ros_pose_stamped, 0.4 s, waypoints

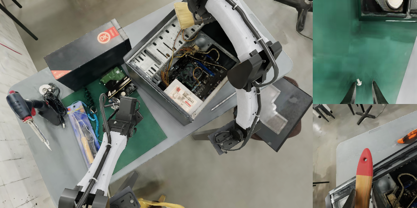R 458 -430 235, 13 -74 -66, -91 18 -37, 24. L 298 49 19, 23 -19 -96, 16 -96 22, 23. Camera 157 11 796, 17 -10 -98, -52 -86 0
right_pose: {position: {x: 0.4575, y: -0.4303, z: 0.2346}, orientation: {x: 0.525, y: -0.746, z: 0.370, w: 0.175}}
right_gripper: {position: 0.0237}
left_pose: {position: {x: 0.2982, y: 0.0490, z: 0.0186}, orientation: {x: 0.985, y: 0.090, z: 0.107, w: 0.104}}
left_gripper: {position: 0.0230}

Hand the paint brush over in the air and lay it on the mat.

right_pose: {position: {x: 0.4329, y: -0.3955, z: 0.2910}, orientation: {x: 0.639, y: -0.671, z: 0.350, w: 0.138}}
right_gripper: {position: 0.0000}
left_pose: {position: {x: 0.2995, y: 0.0520, z: 0.0353}, orientation: {x: 0.986, y: 0.095, z: 0.097, w: 0.094}}
left_gripper: {position: 0.0276}
